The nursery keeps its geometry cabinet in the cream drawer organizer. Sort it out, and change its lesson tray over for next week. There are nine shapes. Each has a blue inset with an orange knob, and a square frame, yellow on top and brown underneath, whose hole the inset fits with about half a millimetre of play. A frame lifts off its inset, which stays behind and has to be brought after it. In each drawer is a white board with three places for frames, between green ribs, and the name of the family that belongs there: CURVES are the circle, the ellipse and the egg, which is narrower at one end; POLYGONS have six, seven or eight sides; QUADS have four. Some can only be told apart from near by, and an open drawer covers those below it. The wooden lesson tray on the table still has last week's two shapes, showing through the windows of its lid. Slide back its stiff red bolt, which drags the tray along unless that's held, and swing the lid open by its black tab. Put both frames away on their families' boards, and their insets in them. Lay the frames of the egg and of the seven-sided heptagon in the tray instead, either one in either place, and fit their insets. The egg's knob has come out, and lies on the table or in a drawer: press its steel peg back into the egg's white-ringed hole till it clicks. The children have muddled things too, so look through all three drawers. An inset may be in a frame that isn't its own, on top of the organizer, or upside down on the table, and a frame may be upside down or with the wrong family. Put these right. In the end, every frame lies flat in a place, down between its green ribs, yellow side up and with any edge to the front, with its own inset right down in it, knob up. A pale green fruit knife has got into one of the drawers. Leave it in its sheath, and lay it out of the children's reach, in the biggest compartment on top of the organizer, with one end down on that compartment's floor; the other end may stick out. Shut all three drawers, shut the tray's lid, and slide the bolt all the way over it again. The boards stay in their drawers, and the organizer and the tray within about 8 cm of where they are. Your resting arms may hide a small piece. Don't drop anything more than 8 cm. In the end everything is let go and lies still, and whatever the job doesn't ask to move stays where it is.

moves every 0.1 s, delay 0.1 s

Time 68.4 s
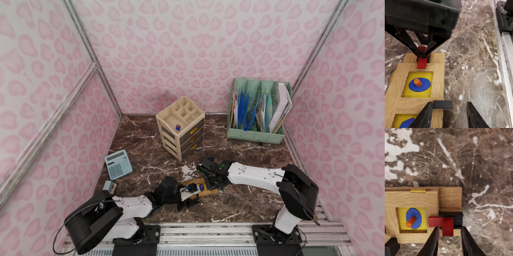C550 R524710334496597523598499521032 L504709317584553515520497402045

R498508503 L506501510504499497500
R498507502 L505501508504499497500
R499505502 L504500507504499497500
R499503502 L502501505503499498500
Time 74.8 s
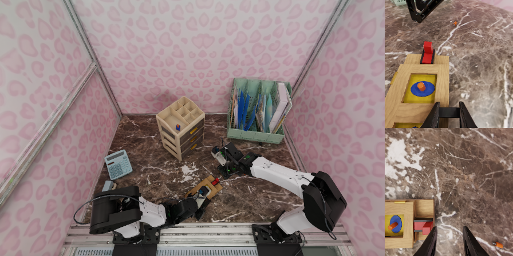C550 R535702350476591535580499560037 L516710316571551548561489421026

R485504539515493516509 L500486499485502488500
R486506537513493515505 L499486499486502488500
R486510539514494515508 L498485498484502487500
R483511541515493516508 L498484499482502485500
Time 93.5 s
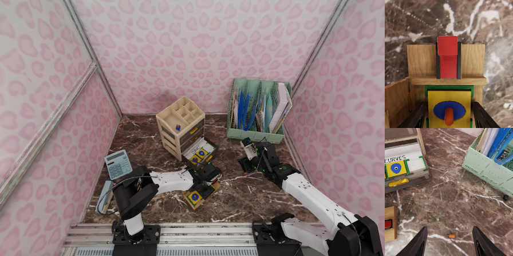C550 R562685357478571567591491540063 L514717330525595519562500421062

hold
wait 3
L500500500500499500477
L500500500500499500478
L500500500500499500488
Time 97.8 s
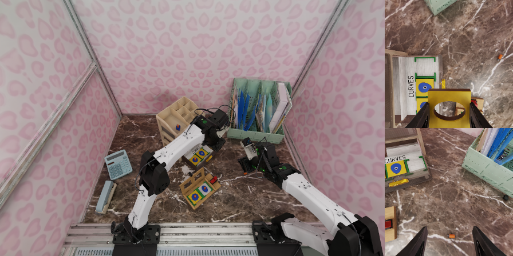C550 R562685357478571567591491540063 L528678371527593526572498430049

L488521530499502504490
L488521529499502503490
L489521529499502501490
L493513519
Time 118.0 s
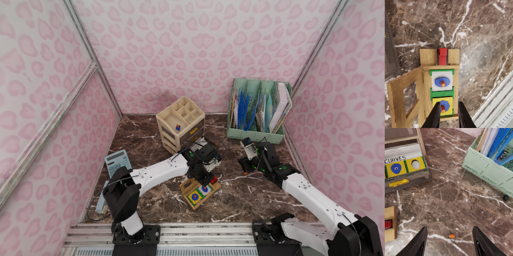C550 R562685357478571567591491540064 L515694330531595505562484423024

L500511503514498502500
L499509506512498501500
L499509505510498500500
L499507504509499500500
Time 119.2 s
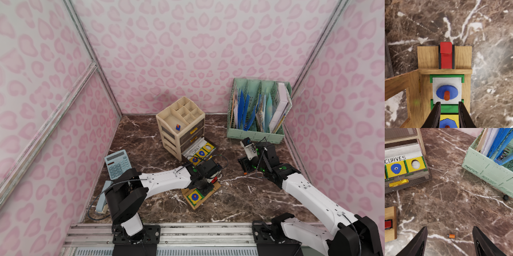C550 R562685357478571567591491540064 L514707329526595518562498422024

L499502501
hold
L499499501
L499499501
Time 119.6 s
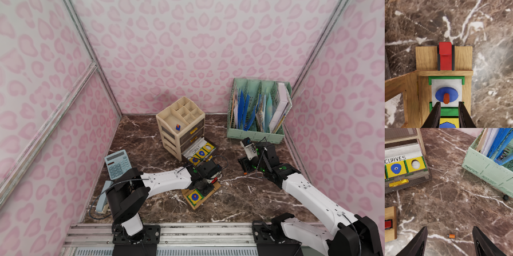C550 R562685357478571567591491540064 L515709329526595518562498421024

L498499501
L498498501
L499498501
L500497501
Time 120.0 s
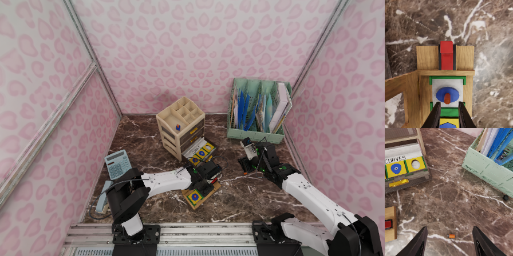C550 R562685357478571567591491540064 L514709330526595520562499422024

L500497500
L500497500
L500497500
L500497500
L500497500
L501497500
L501498500
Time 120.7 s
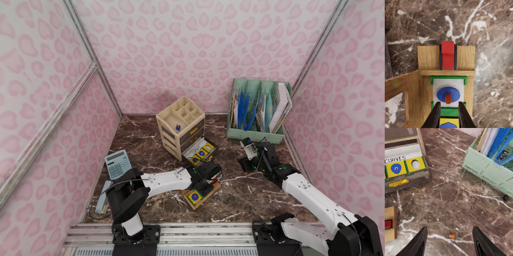C550 R562685357478571567591491540064 L514709330525595520563500422024

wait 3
L499504501
L497508502500499499500
L497508502
L499509502
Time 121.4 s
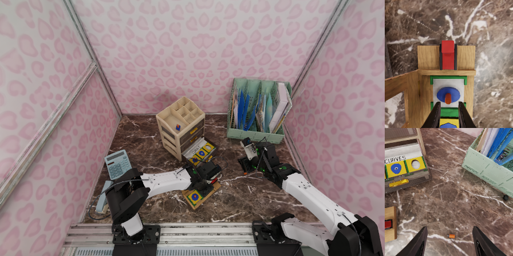C550 R562685357478571567591491540064 L514710329526595520563500422024

L502507503
L502507503
L500510503
L500512502
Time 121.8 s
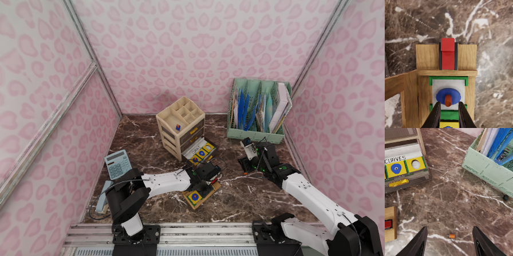C550 R562685357478571567591491540064 L514711329527594521563500422024

L500512502
L500512502
L499512502
L499513501
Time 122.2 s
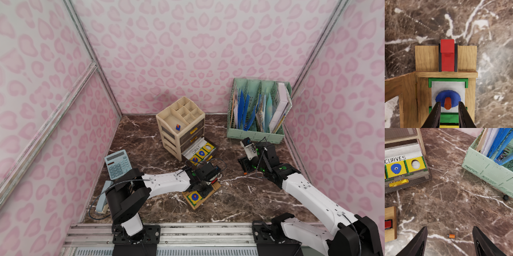C550 R562685357478571567591491540064 L514712330528593522563499422024

L498513501
L498512501
L498511501
L497511501
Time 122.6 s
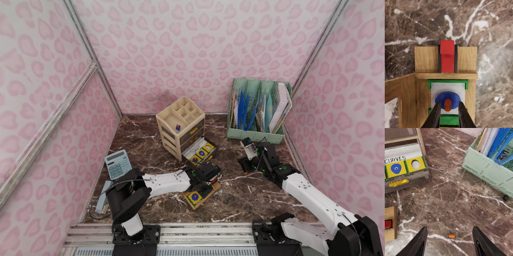C550 R562685357478571567591491540064 L515712330528593522563499422024

L497511501498500502490
L497509500498500502490
L498505500499500501495
hold
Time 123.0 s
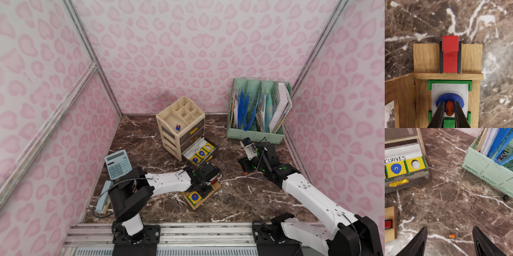C550 R562685357478571567591491540064 L514715330526594521563500423015

hold
hold
L500500500500500500485
L500500500500500500485
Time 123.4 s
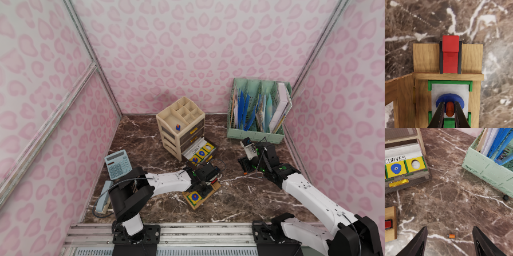C550 R562685357478571567591491540064 L514715330526594521563500423011

L500500500500500500493
L500500500500500500493
L500500500500500500493
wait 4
L500497500
L500494499501500499493
L500484499
L500474499
L500466499
L504458500501500497493
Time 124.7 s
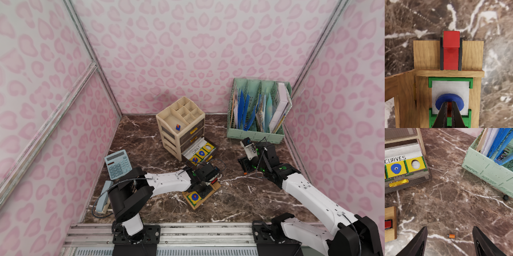C550 R562685357478571567591491540064 L513714330525595520563500423008

L506458501501500496493
L505462501500500497493
L507459501499499497493
L510454502498499496493
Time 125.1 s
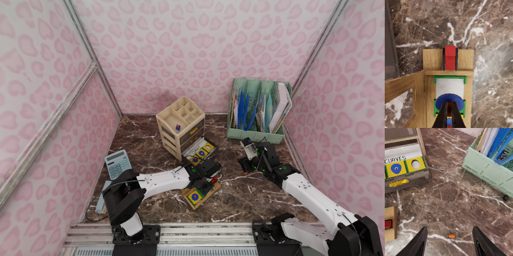C550 R562685357478571567591491540064 L515704331527594522563500423008

L517443508496498495493
L520436513493497495493
L520442526492496498493
L516457533490497502493
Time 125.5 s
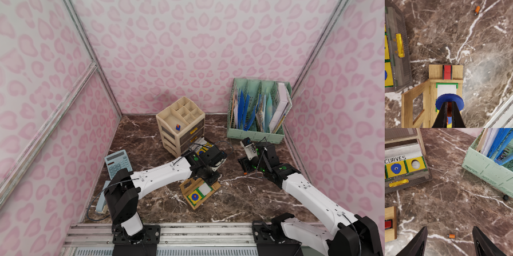C550 R562685357478571567591491540064 L522686337534592522564494424008

L506480534490497506493
L499492532492499507493
L495498520493501506493
L495499522496501505493
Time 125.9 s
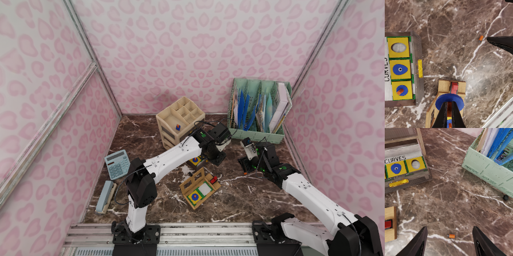C550 R562685357478571567591491540064 L527678352531593519569491429008

L496499527498501503493
L498499528
L496503532500501502493
L495506533501501503493
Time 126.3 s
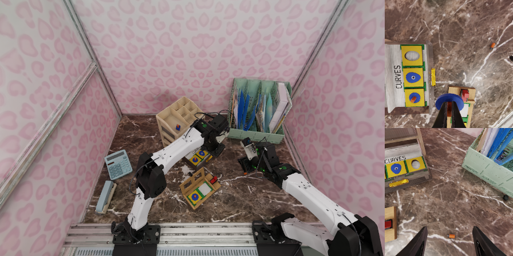C550 R562685357478571567591491540064 L527679362528594518571493430008

L495507535501501502493
L492511537502501503493
L490513537503501503493
L491511530503501503493
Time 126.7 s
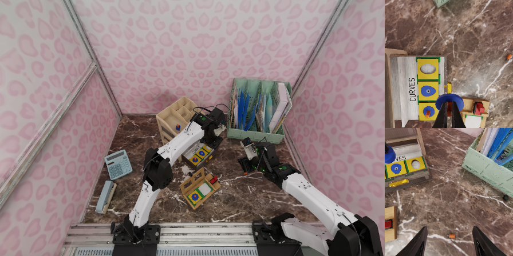C550 R562685357478571567591491540064 L525683375526595520573495432008

L492511527503501502493
L493512526504501502493
L495515522504501501493
L497518519504501501493
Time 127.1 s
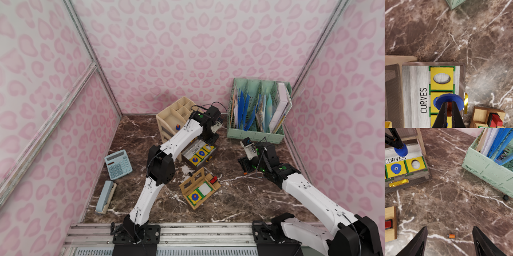C550 R562685357478571567591491540064 L522689384524595521573496432008

L500512513504501500493
L502514507503502500493
L502515505503502500493
L502514504
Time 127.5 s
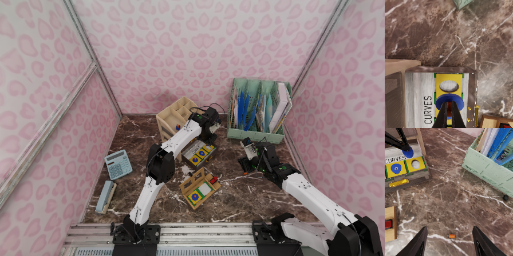C550 R562685357478571567591491540064 L521695387523595522573498432008

L502504505503501499493
L504497506504501499493
L503497505504501499493
L502501504503501499493
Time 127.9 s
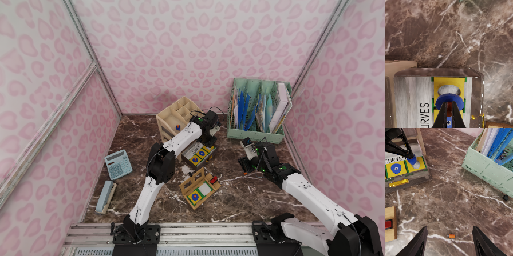C550 R562685357478571567591491540064 L521699387523595522573498432008

L501504502
L501502502
L501499503503501499493
L502494503503501499493
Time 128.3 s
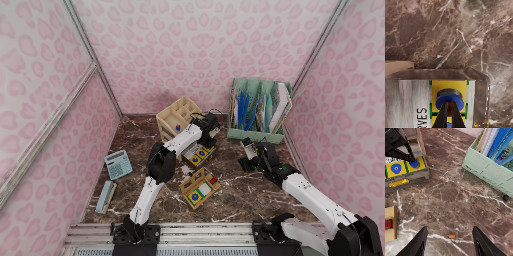C550 R562685357478571567591491540064 L521703387523595521573498432008

L502491504504501499493
L502489503503501499493
L501490503503501499493
L501490502
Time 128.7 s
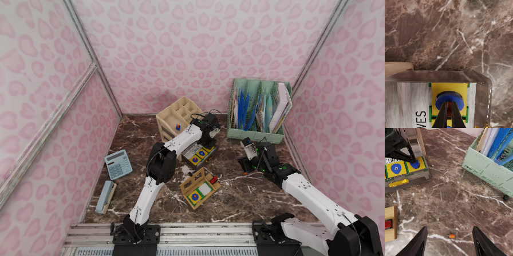C550 R562685357478571567591491540064 L522704387523595522573498432008

L501490502
L501490502
L501490502
L501491502
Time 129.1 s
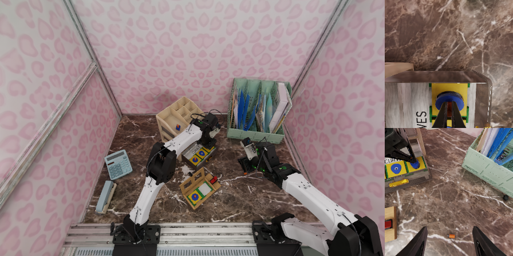C550 R562685357478571567591491540064 L521704387523595522573498431008

L501491501
L501491501
L501492501
L501494501
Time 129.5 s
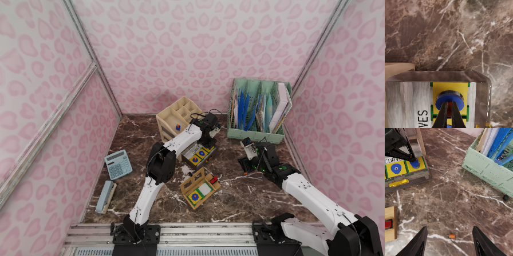C550 R562685357478571567591491540064 L521703387523595523572499431008

L501498501
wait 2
L502502499
L503504498500499500493
L503506497499498501493
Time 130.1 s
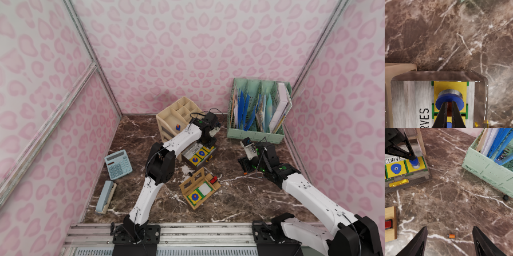C550 R562685357478571567591491540064 L522701388524594524572499431008

L501508498499497501493
L501509497498497501493
L501510496498497501493
L501511496498498501493
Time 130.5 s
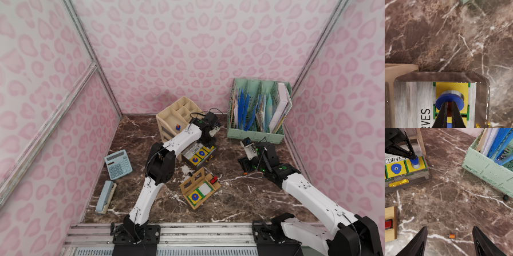C550 R562685357478571567591491540064 L521701388524594525573500432008

L501512496
L501512495
L501513494497498501493
L500514494497499501493
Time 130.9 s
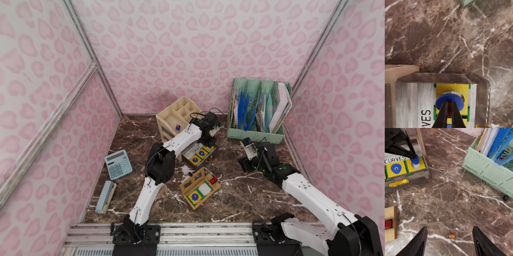C550 R562685357478571567591491540064 L522701389524594526573500432008

L500514494497499501493
L500514494497499501493
L501513494497499501493
L501513494497499501493
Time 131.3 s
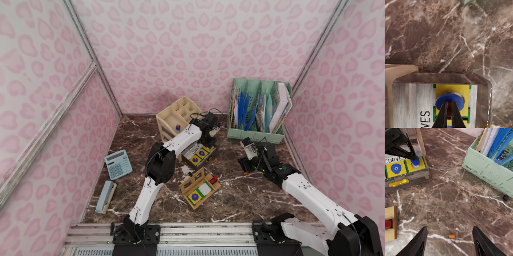C550 R562685357478571567591491540064 L522702389524594526574500432008

L501513494497499501493
L500513494497499501493
L500513494497499501493
L500512493497499501493
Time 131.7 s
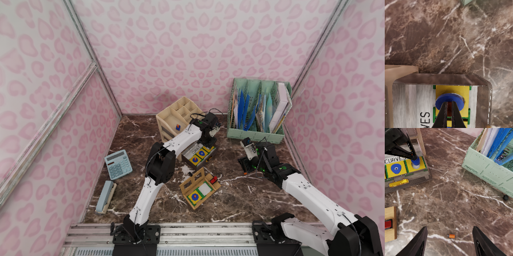C550 R562685357478571567591491540064 L522702389524594526574500432008

L501511494497499501493
L501509494
L501506496
L500506497
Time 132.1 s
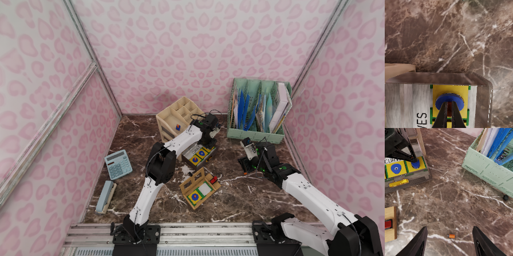C550 R562685357478571567591491540064 L522704388523594525574500433008

L499505499
L499503500
L499503500
L499503500
L499503500
L499503500
L499503500
L499503500
L499503500
L499503500
L499503500
L499502500
L500502500
L500502500
L500502500
L500502500
L500503500
L500504500
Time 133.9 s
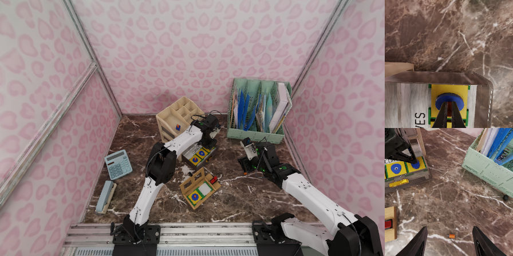C550 R562685357478571567591491540064 L522705387523594524574500433008

L500504500
L500502500
L500501500
hold
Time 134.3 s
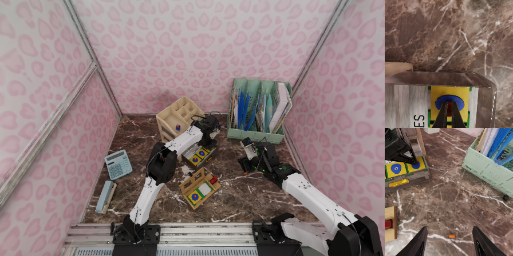C550 R562685357478571567591491540064 L522706387522595524574500433008

hold
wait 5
L501500499500500500514
L501500499500500500513
L500500500500500500511
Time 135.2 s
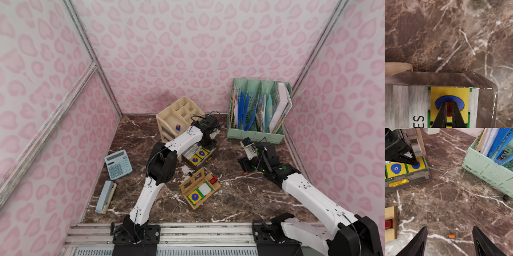C550 R562685357478571567591491540064 L522706387522595524574500433009

L501498501
L501497501
L501497501
L501497501
L501497501
L501486501
L501475501
L500466501
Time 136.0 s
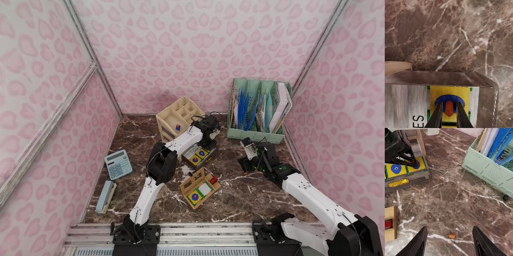C550 R562685357478571567591491540064 L522705387522595524574500433020

L498465499
L494473487495501504500
L492480478492502507500
L491491468489503508517
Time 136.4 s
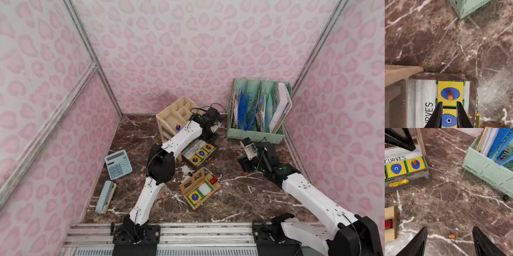C550 R562685357478571567591491540064 L523692389525593527574500433020

L493499462488504508517
L490505466488504507529
L488503474489502506521
L476504483490501507516
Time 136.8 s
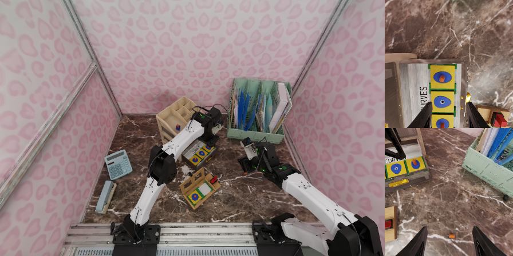C550 R562685357478571567591491540064 L522691381519596518572499431051

L470504489491500509506
L473503493493500508500
L476508495494500507500
L483513496496500506500
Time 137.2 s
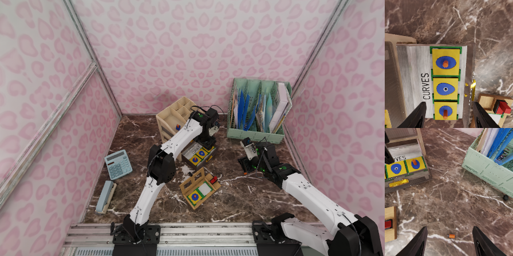C550 R562685357478571567591491540064 L515692379513598512573498432061

L487516495497501505500
L490516496498501504500
L493509500
L496502503
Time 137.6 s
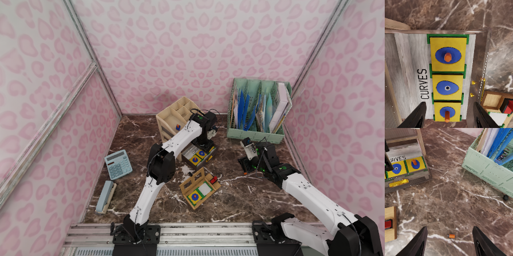C550 R562685357478571567591491540064 L513699377508599506573498432061

L496500503
L496500502
L495500502
L496495502
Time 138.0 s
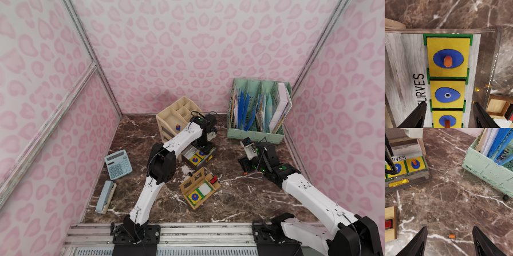C550 R562685357478571567591491540064 L513702377508600506573498432061

L496492502
L495490502
L495489501
L495488500
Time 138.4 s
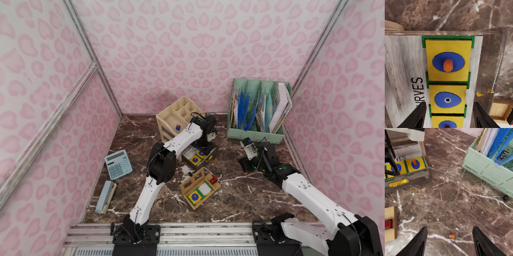C550 R562685357478571567591491540064 L513704377508599506573498432061

L494488500
L495488500
L496490500
L497494499
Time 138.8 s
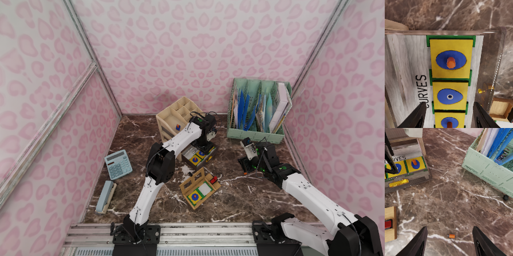C550 R562685357478571567591491540064 L512702378509599508573499432061

L498500498
L499503498
L499503498
L500503499
